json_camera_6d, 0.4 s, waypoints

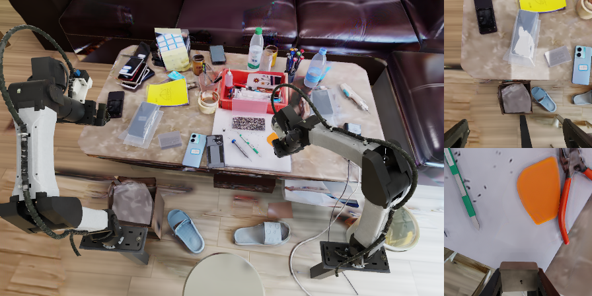R 221 13 1014, -11 28 95, 94 -28 19, 34. L -386 -91 792, 4 6 100, 100 7 -4, 93. Camera 944, 1 -53 -85
{"right": {"position": [0.221, 0.013, 1.014], "rotation": [-0.320, -0.918, 0.235, 0.941, -0.280, 0.188], "gripper": 0.034}, "left": {"position": [-0.386, -0.091, 0.792], "rotation": [0.073, -0.995, 0.061, 0.997, 0.071, -0.042], "gripper": 0.093}}

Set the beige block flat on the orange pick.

{"right": {"position": [0.220, -0.042, 1.050], "rotation": [-0.721, -0.683, 0.113, 0.662, -0.633, 0.400], "gripper": 0.029}, "left": {"position": [-0.386, -0.092, 0.792], "rotation": [0.073, -0.995, 0.061, 0.997, 0.071, -0.042], "gripper": 0.093}}
